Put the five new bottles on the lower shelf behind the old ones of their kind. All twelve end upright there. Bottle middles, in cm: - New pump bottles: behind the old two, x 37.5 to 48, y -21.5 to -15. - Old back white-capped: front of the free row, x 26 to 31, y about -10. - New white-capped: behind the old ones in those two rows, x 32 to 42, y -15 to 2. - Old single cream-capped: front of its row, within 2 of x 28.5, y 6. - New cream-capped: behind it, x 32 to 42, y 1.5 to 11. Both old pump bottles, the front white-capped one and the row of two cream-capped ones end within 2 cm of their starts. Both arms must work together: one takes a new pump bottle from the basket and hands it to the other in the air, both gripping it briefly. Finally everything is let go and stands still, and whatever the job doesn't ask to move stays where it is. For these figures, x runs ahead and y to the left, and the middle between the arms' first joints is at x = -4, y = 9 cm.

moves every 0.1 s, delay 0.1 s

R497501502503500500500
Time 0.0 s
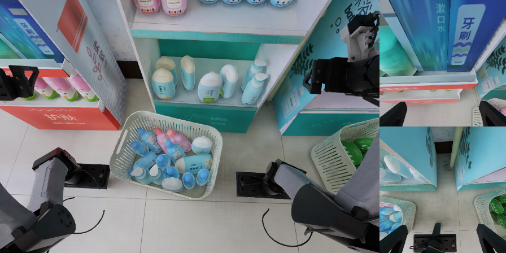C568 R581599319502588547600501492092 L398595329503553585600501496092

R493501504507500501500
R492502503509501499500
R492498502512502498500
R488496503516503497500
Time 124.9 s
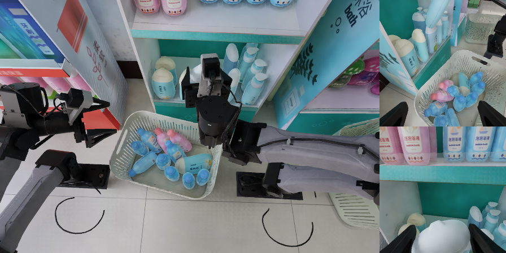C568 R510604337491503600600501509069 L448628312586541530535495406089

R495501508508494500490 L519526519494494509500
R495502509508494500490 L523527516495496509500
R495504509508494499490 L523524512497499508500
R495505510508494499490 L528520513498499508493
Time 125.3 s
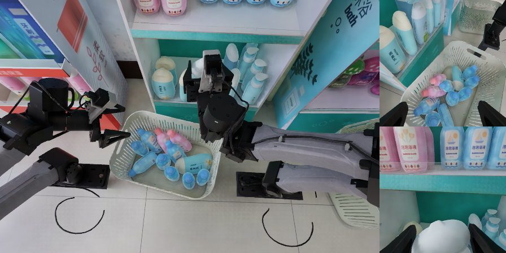C568 R511602340493496600600500507069 L457636312583553519529487405089

R496506511509493499490 L532515515500500507493
R495506510508493499490 L531508514502501505500
R496509511508493499490 L531507515503501505493
R496510511508493499490 L533506515504501505493
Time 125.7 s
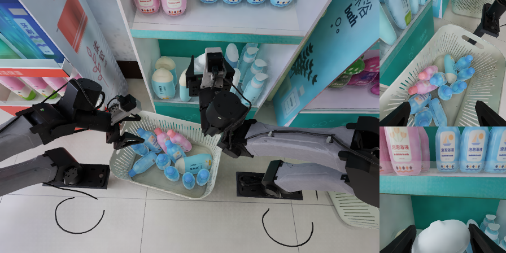C568 R513603345495490599600499505069 L466647310575566505524480405080

R496511511508493499490 L534508512504502505500
R497517514507494499490 L534513511503502507500
R498521516506494499490 L534517510503502508500
R498523515506494499490 L533515510503502507500
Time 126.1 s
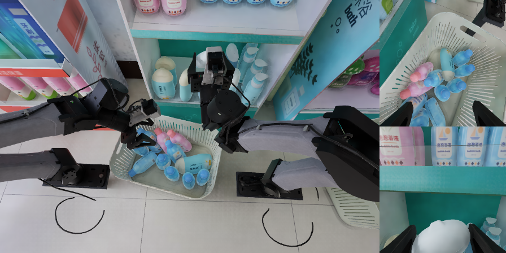C568 R515606351497486599600498502069 L474653309568573496519478404076

R498524517504494500490 L533518509504502507500
R495521519503494503490 L534520508504503508500
R494518519503493504490 L532520507504503507500
R493518520500494503490 L532523507505503507500
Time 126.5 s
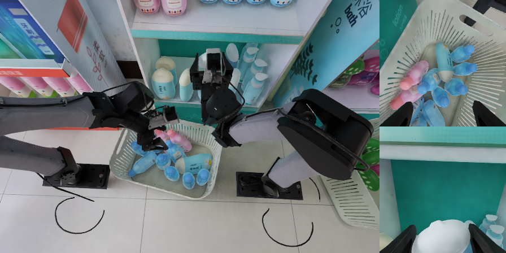C568 R517616358501487599600495499069 L483662307557581488514476404076

R492517521498494503490 L530526506506504507500
R491515519497494502490 L529525505507504507500
R492515522495495501490 L529528505507504506500
R492517525492496500490 L528530505507504505500
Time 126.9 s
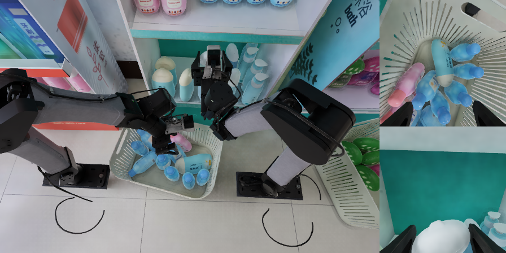C568 R518620364504489599600496496069 L491671306547587483509476403076

R492516526491496500490 L526530505507504504500
R491516525491497500490 L524533503506504504500
R491517524491497500490 L524534502505504503500
R490518518492496500490 L521527503505503501500
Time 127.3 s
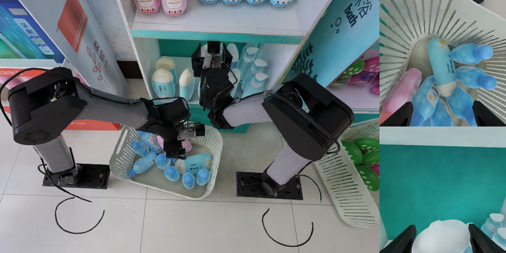C568 R519621373508495600600496492069 L498683304539590480505476403076

R495516519492498501490 L516525504505502501500
R498515519492501501490 L512524506505501500500
R499518522491502501490 L508518501503502501500
R501520522491504502490 L503513495500502502500
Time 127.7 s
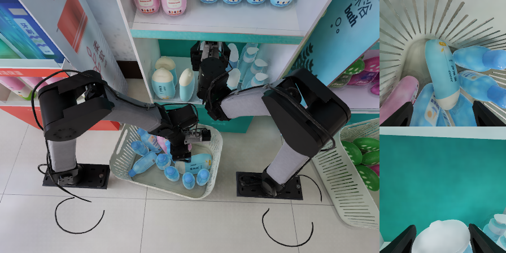C568 R519621378511500599599496489069 L501690303536591479504475403076

R502524522490505502490 L502505495
R502527522489506502490 L503503497
R502531521488507502490 L500504497
R502534520487509503490 L499504497
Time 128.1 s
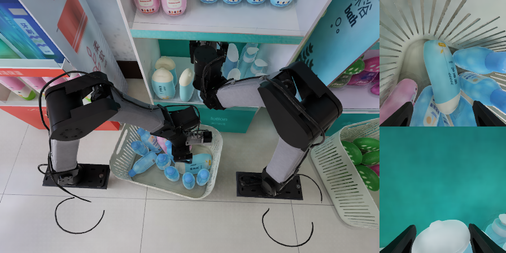C568 R519624386519507598598497482069 L502691303536591478503475403076

R503531513489507502490 L499505497
R504532509489507502490 L499505497
R506531506489507502490 L499504498
R505530507490508503490 L499503500
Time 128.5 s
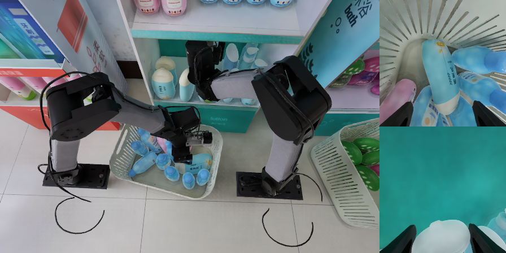C568 R519629389525516595597497475069 L502692301535591477503475403076

R505527506491507503490
R506527504491506503490 L499501502
R506527503490506503490
R506526503490506504490
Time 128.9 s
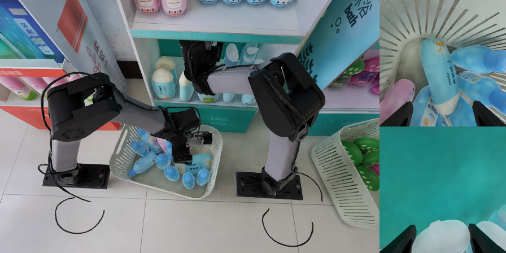C568 R519632391529521593596498471069 L502692301535591477503475403076

R506527502489507504490
R506525500491506502490
R507522498491504502490
R508520497491503503490
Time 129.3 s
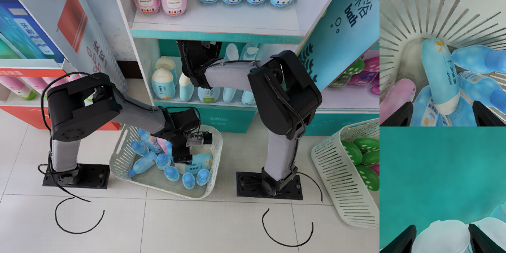C568 R519634392531528591595500467069 L501692302535591478503475403076

R507517498492503502490
R506513499494502502490
R504512499496501502490
R503512498496501501490
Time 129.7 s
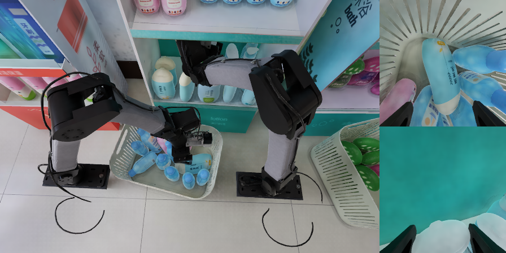C568 R520636392533532589594500465069 L501692302534591478503476403076

R503512499497501501490
R503510499497500501490
R502507500
R501506500
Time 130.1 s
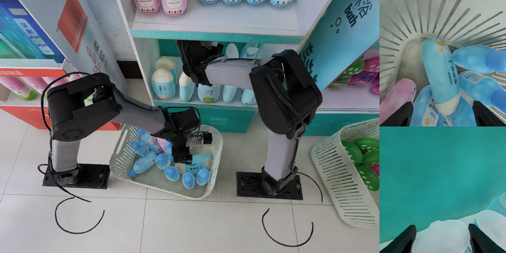C568 R521637391533535588593501464069 L501692302534591478503476403076

R500505499
R499504499
R500504499
R500503499
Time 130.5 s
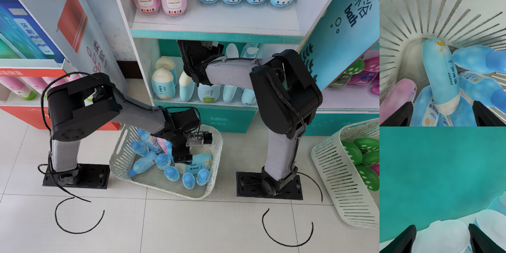C568 R521638391533535588594501465069 L502692302535591478503476403076

R500503499
R500503499
R500502499
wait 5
R502495496497500504490
R504490492493500508490
R506492489490500509490
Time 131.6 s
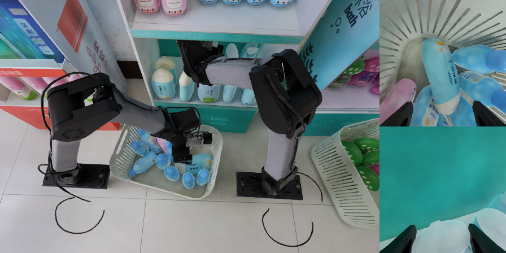C568 R521641390532539586594500465069 L501692302535591478503476403076

R509487489490501510490
R509481492492502509490
R508484493493501508490
R506487495495501506490
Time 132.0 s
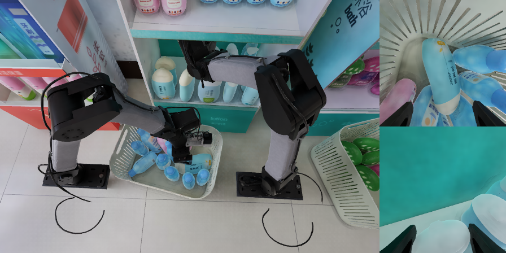C568 R523644388531551580593501464069 L501692302535591478503476403076

R505490495496501504490
R504492496497501502490
R504494496497500501490
R504497496496500500490
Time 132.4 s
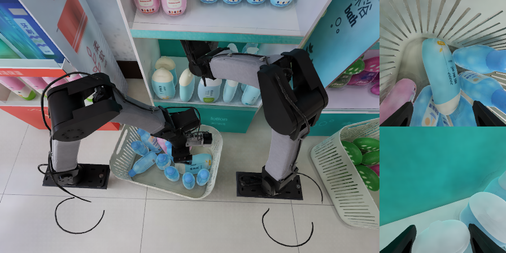C568 R524644387531553579593503462069 L501692302535591478503476403076

R505500495496500500490
R505500495496500500490
R505500495496500499490
R504500495496500499490
R504500495496500499490
R505500495496500499490
R504500495496500499490
R504500495496500499490
R504500495496499499514
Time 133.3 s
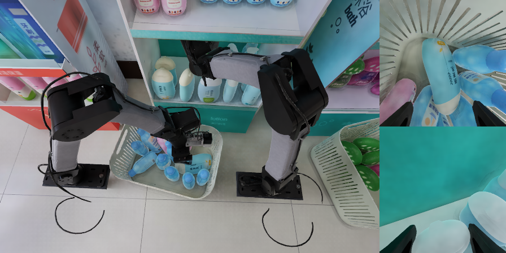C568 R524644387531553579592503461069 L501692302535591478503476403076

R503500496496499499511
R502499497497499499510
R500497500
R500497501
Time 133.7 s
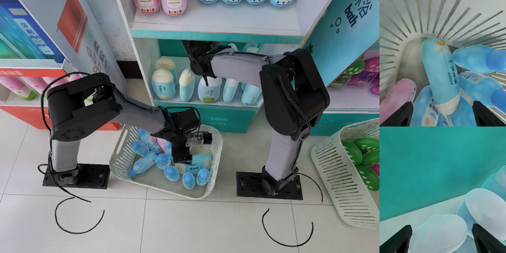C568 R525645386531556577592501462080 L501692302535591478503476403076

R500497502
R500497502
R500497502
R499497502
R500497502
R499497501
R499497501
R499497501
R499497501
R500498501
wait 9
R499492503507500496500
R498485505512500493500
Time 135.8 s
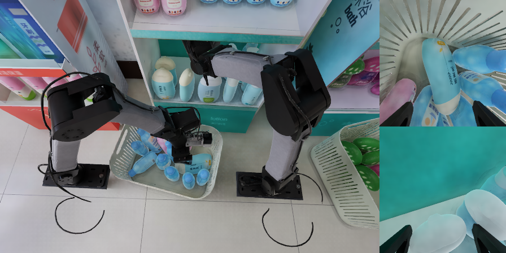C568 R525644386531556577593501462080 L501692302535591478503476403076

R498483505515501491500
R499486503514501490500
R496489501513500490500
R495492500513499490500
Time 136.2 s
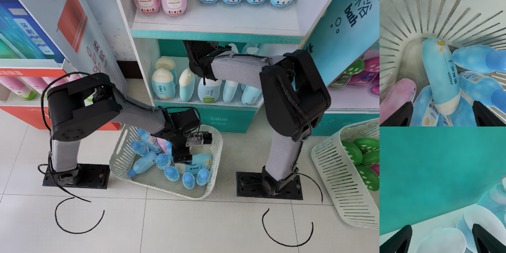C568 R525638389535543583592500462080 L501692302535591478503476403076

R495496500513499489500
R495499500512498488500
R494497499512497488500
R494498497512496488500
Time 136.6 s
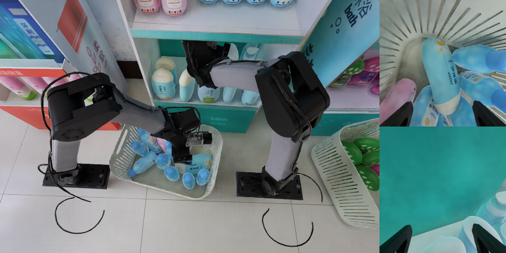C568 R525632390537525589593496463080 L501692302535591478503476403076

R494491492513496490500 L503507499500500500495
R494483489514495492500 L507513498500501500495
R494489490510495494500 L511524495499501500500
R495495492506495496500 L515531493498502500500
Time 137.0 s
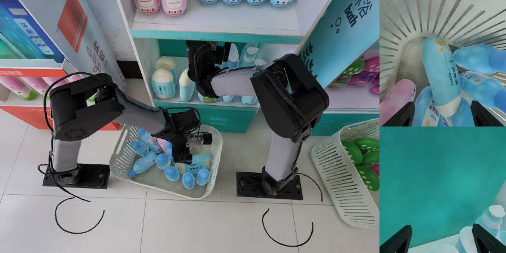C568 R525627389536511593593493465080 L501696301533592477503475403072

R495499495503496497500 L520531491498502499500
R494503496501496498500 L524526492499502497500
R494505496499496499500 L524521492499502495500
R494507496499496499500 L522519491498501495500
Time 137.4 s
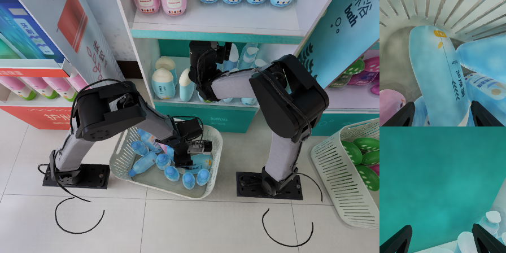C568 R526625389535507593593493465080 L502707299529592475501474403072

R494508496498496499500 L519515494499501496500
R493508497499496499500 L515513496
R489498491503493498500 L511507497
R487489485507490497500 L509503497
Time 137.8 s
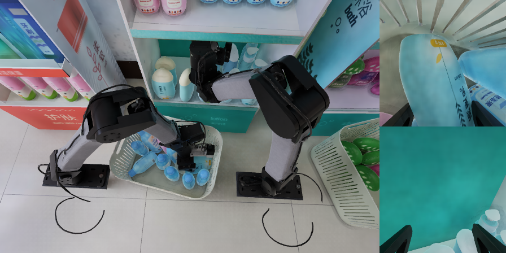C568 R525626387534507594594492466080 L505712298531592475499474403072

R489485480509490497500 L508501498
R493480479510491498500 L508501498
R496480478510492499500 L508501498500499500460
R497483477509492499500 L508501498500499500460
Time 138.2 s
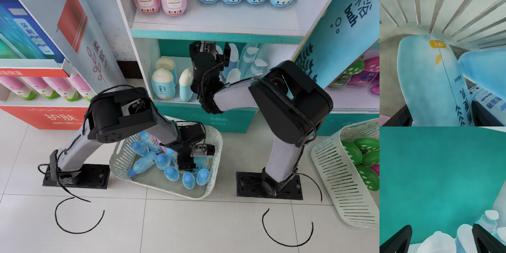C568 R523625381526501597596489475080 L505712297532591474499473404068

R496487475508492499500 L507501501501500500460
R495489474508492499500 L506502500502501499460
R494492468507490499500 L506502500502502498460
R494494463507489499500 L505502500502503498460
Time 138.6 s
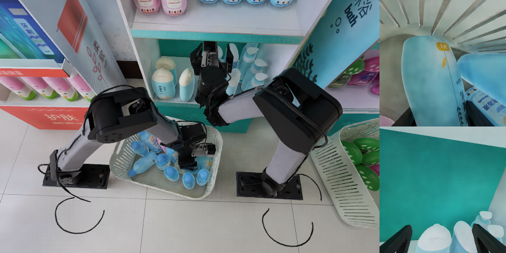C568 R522622372518494598598488481080 L505712297531591474503472404057

R494497459505487498500 L504494500503503498460
R493500459504486498500 L504486500503504498460
R494500471502489498500 L503485499503504498460
R492502471500489496500 L501482501503504498460
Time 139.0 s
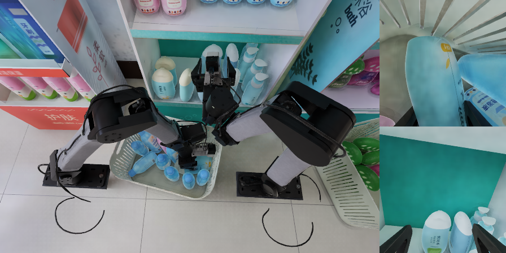C568 R521623359505491599599485493080 L506712297531591474503471404053

R491504467498488494500 L500479503503505498490
R491507466497487493500 L499478504503505498460
R491509464496486491500 L498473506502505498460
R491513464494486487500 L498468509502504498460
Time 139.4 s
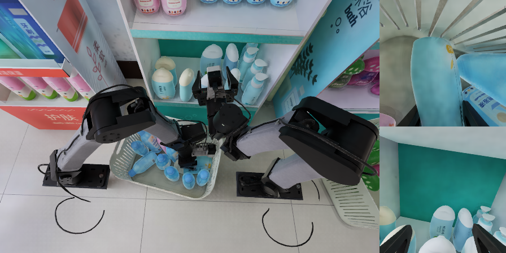C568 R519622348493490599599484505080 L505710297531591473502471404049

R491516466494487486500 L499467508502504498460
R493516465493488483495 L503459513502503496460
R496519464493489480495 L506452517501501495460
R498520472493492481500 L508453516501501494460
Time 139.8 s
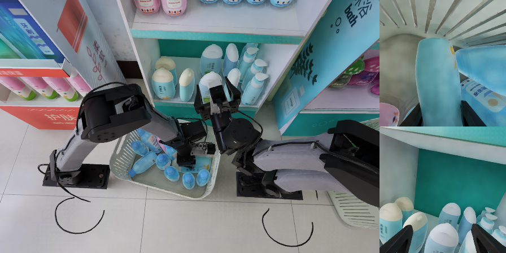C568 R517620335478492597596479520077 L504707297528592472499472404045

R500519472494493480494 L507447517500500494490
R499520470495492478494 L506442517500499494490
R499520474496494479500 L507446514500499494490
R499511470497493480493 L500443507497495497490
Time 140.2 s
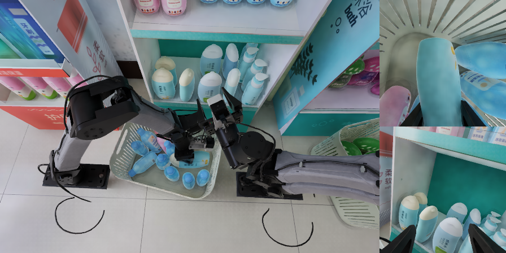C568 R515616323464494593590473533070 L502698301528592473501472404044

R497506465498493478493 L492442500495490500490
R495505459498491477500 L490437492492485501490
R498499461500494480500 L491434488491481500490
R502506475500499481500 L491446487491484500490
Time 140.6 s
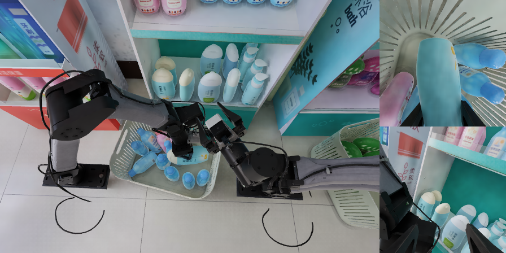C568 R512614309449499586581465548064 L501686302529592474509470405044

R503510480502501481500 L496449492490482499490
R505506483503503485500 L499449498490481498490
R505500486502503490500 L502451500491482497490
R505497490501502494500 L504446501490481496490
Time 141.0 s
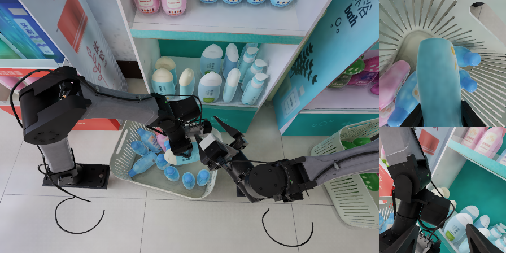C568 R511616300442505582571453553064 L499676300531591473525465410044

R505497494500502496500 L506443504489478495490
R504498498500503497500 L507441506488475495490
R504497500500503498500 L508440506488474494490
R504497503500504499500 L509441506488474494490
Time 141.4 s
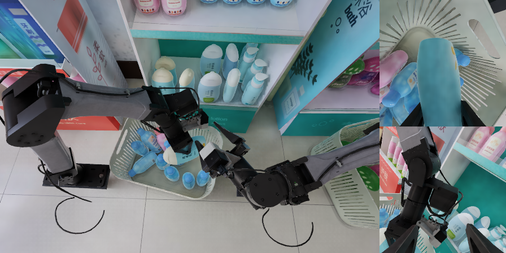C568 R511616297441507580568451554064 L498667301534590473544459420044

R503497503500504499500 L508443506487474494490
R503496503500504499500 L508444508487474494490
R503497503500504499500 L508444509487474494490
R502497502500503499500 L508444509487474494490
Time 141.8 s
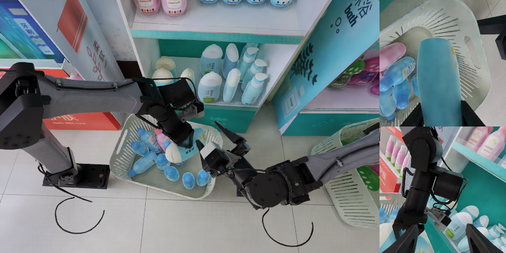C568 R512615297442506581569451553064 L498659303539588473563453438044

L509444509487475493490
L508444509486475493490
R499502500 L508444510486475493490
L508443510486475493490
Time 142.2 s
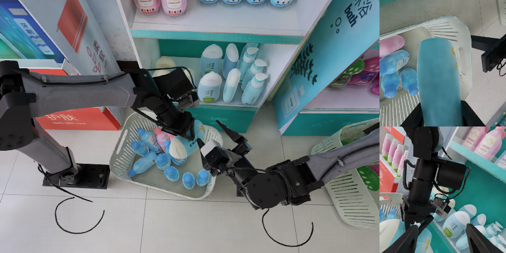C568 R512615297444507582570450552064 L499652306544586473577449461044

L508442509487475493490
L508442508488475493490
L507443508488475493490
L507443508488475492490
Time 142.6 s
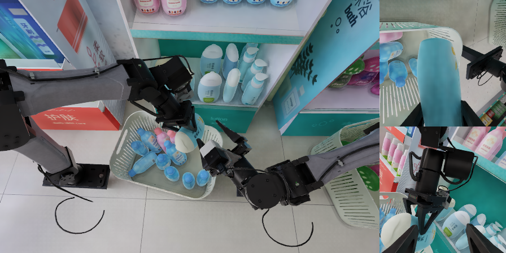C568 R512615297444507582569450552064 L501645308548584475584448488044

L507443509488475492490
L507443508487475492490
L508444508487476492490
L506450506491482491490
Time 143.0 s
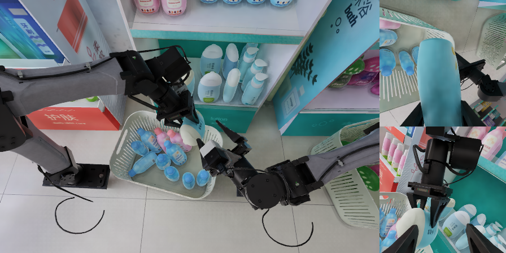C568 R512615297444507582569450552064 L503638311552582477585450515044

L506452505493485491490
L506453504494486491490
L507452505495487490490
L507453505497489489490
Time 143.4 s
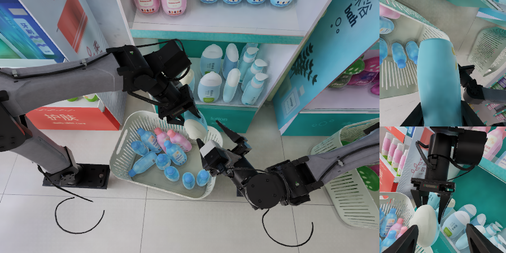C568 R512615297444507582569450552064 L504634312555581479582454534044

L505460504497491491490
L504465504498492492490
L505468504498493492490
L504470504499495492490
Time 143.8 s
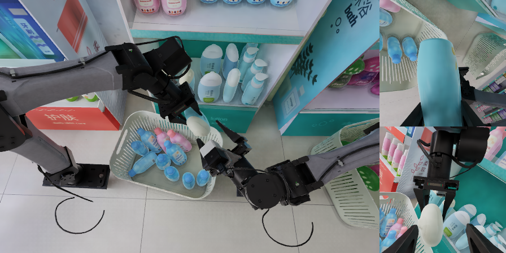C568 R512615297444507582569450552064 L505633312555581479580456542044

L504470504501497492490
L504470504502498491490
L504470504502499491490
L504470504502499491490
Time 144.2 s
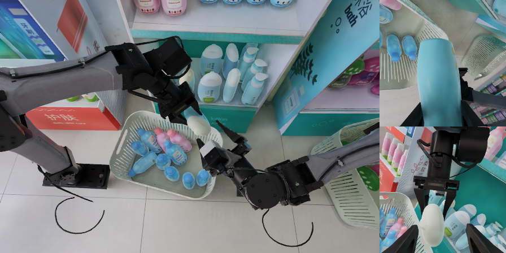C568 R512615297444507582569450552064 L505633312555581479579458545044

L504470504503499491490
L504471503503499492490
L503475501502500493490
L503482500501500494490
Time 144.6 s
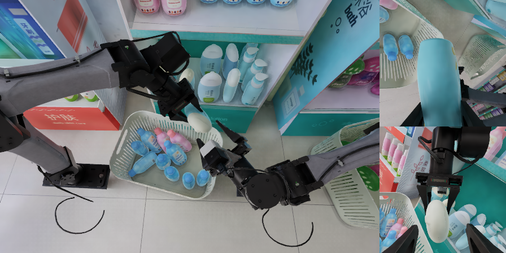C568 R512615297444507582570450552064 L505628313560578481576453545044

L501493500
hold
L501504501
L501504501
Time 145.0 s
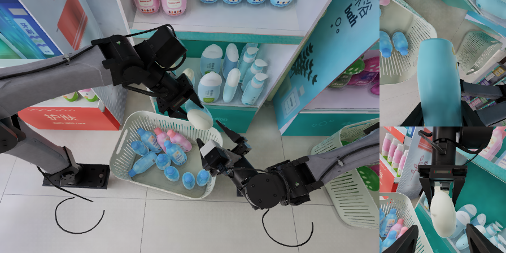C568 R512615297444507582570450552064 L506625313562576481574451545044

L501504501
L501504501
L501504501
L500504500
L500505500
L499505500
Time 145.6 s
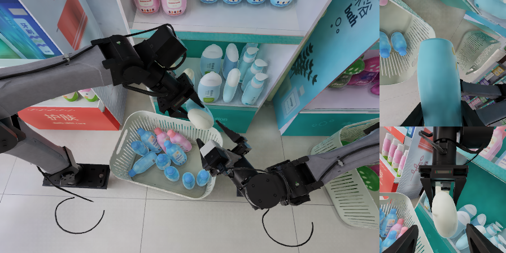C568 R512615297444507582570450552064 L506625313563576481574450545044

L499505499
R494495501502494503500 L499505499
R489490502505488506500 L499504500
R485490508507488508500 L500503500
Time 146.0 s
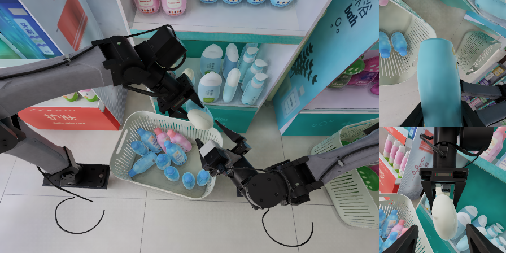C568 R511614298442506581569451553064 L506625313562576481574450545044

R482494512510490508500
R481496516509492508500 L500502500
R480502517508493506500 L500502500
R485503515504496503500 L500502500
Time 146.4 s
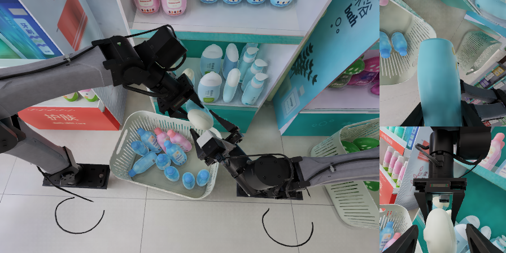C568 R507613304439497579570452552064 L506625313562576481574450545044

R489501512501499502500
R494499506
R498497503
R500493501500499504500
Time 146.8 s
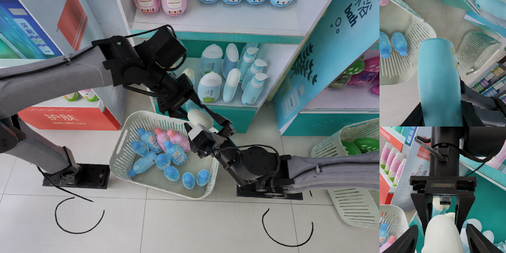C568 R504615309439497579569449551064 L506625313562576481574450545044

R500493500500499504500
R501493500500499504460
R501493501500500504460
R501495501500500503460
